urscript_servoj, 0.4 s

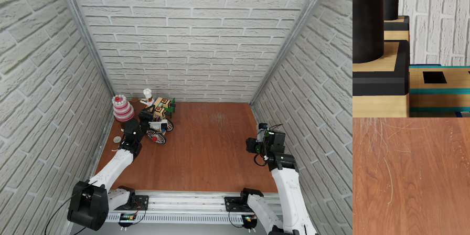R joints -9 48 52 -48 -1 0, 258 -342 213, 70 -10 -71, -14 -99 0, 50. L joints -14 67 40 28 8 88, 388 183 302, 93 -38 2, 0 -5 -100, 63. Camera -115 67 889, 62 0 -79, 1 -100 1
servoj([-0.1494, 0.8384, 0.9038, -0.8361, -0.0123, -0.0066]) # right
rq_move(117) # right
servoj([-0.2503, 1.1718, 0.7063, 0.4917, 0.1367, 1.5274]) # left
rq_move(81) # left

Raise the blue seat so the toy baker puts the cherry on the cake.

servoj([-0.2732, 1.1779, 0.6603, 0.5687, 0.0968, 1.5231]) # left
rq_move(193) # left
